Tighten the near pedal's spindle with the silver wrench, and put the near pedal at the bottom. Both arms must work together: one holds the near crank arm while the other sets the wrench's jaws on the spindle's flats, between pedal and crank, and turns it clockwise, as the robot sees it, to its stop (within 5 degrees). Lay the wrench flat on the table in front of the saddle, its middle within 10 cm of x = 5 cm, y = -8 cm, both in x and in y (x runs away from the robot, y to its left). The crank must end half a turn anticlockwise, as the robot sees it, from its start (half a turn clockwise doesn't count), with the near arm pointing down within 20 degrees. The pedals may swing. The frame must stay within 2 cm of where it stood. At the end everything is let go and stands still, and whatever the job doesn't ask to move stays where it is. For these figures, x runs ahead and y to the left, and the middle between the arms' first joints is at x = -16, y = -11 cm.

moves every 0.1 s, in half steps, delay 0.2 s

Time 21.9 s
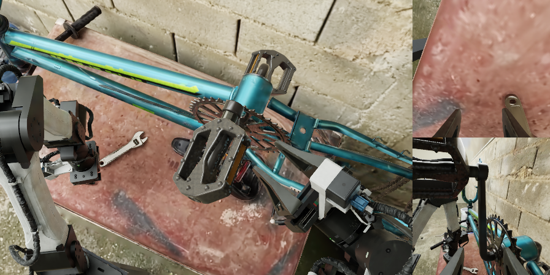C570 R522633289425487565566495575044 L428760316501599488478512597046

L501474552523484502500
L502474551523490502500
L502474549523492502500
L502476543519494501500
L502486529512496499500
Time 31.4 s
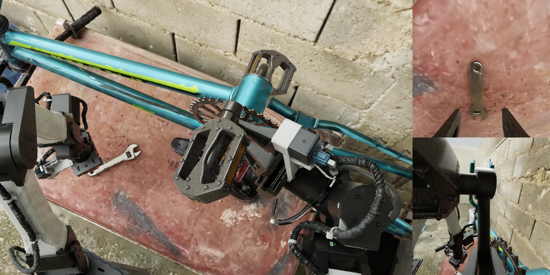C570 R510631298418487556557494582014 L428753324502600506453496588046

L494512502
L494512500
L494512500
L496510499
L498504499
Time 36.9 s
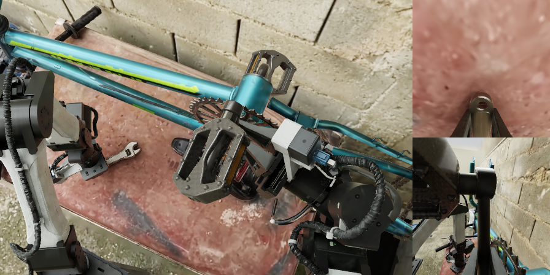C570 R510631298418487556557494582014 L428769324499600501453499588023

L502500493
hold
hold
hold
L500484500
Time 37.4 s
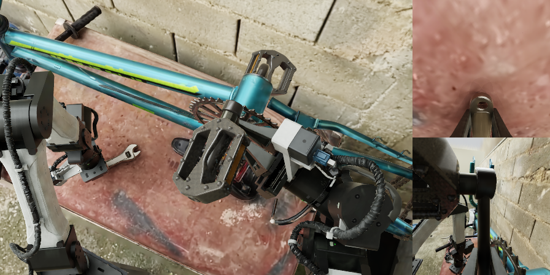C570 R510631298418487556557494582014 L428768322499600499453501588023

L499468498
L496430472505498496490
L492400444509494495490
L501372437514498492490
L506362448518502489490
L517356474523510487490
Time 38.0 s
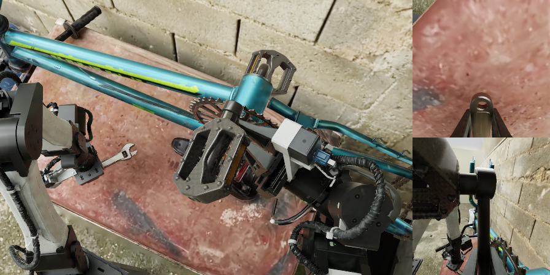C570 R510631298418487556557494582014 L428758319499600503453497588023

L527356478523516487490
L531358472519518486490
L535362463516520485490
L536362465516522485490
L536350479520522484490
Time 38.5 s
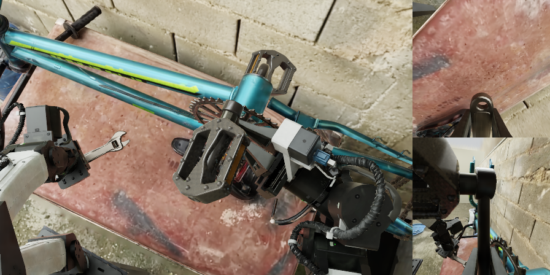C570 R510631298418487556557494582014 L430723314503596527455477586023

L537340491528524488490
L539334499535524490490
L543336504544526495490
L547334511554530499490
L551330525564532504490
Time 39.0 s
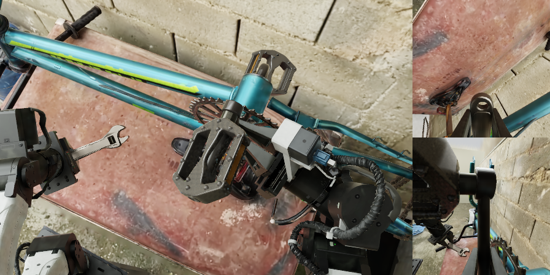C570 R510631298418487556557494582014 L435697309510590541461466585023

L550324535573532508490
L550316544582532511490
L544306552591528513490
L541290561600524515490
L540274567608522514490
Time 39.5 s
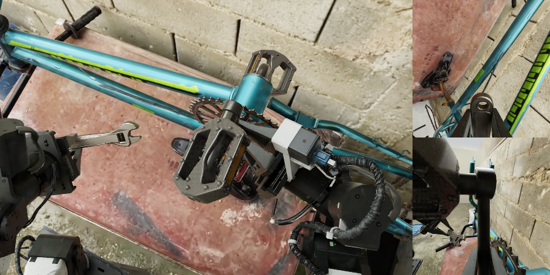C570 R510631298418487556557494582014 L446668307522570568480435573023

L542258567614522513490
L541244563618522512490
L552246543612518507490
L567250522607518504490
L585290492585510500490
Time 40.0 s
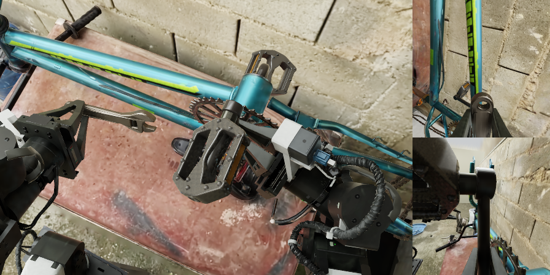C570 R510631298418487556557494582014 L455643313532537587500408540023

L584326473565496494490
L555362480546484487490
L515384500534470480490
L481394520528464473490
L482396516525474470490
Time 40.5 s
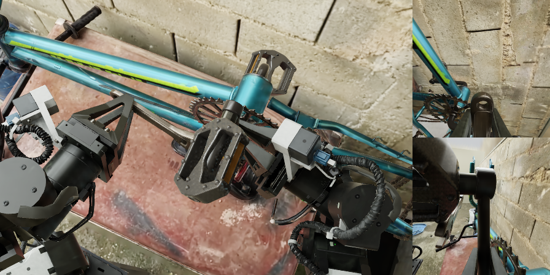C570 R510631298418487556557494582014 L477626306551515585515402508023

L485404513523482470490
L489412512519488472490
L494416508517492474490
L498420507517494474490
L500420506517494474490
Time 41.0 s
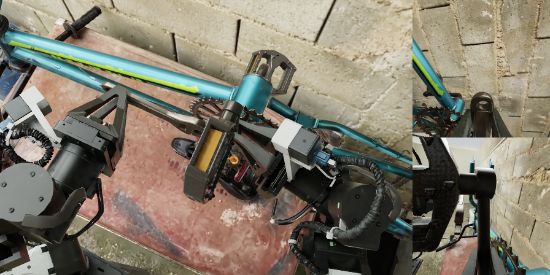C570 R510631298418487556557494582014 L475623307540510591514401505023

L501428504516496475490
L501442502512498478490
L500458500510500483490
L500470500506500486490
L502482499504502491490
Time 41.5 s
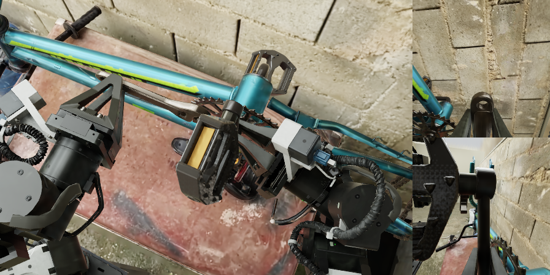C570 R510631298418487556557494582014 L475616308537503593508400500023

L502488499502502493490
L502496499
hold
hold
L502504499
